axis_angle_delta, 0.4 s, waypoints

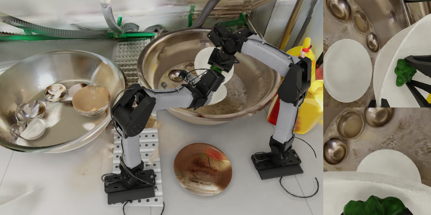R 385 -136 236, 51 -7 -86, -51 -83 -23, 53. L 300 -53 229, 85 -32 -41, 21 -51 83, 7. Camera -436 254 944, 65 -11 -75, -16 -99 0

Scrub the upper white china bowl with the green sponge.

right position: -4.9 3.7 -3.0; rotation: 0.57 0.75 0.33 9.8; gripper: 5.0
left position: 0.8 1.4 0.6; rotation: -0.18 -0.38 0.91 4.7; gripper: 0.0
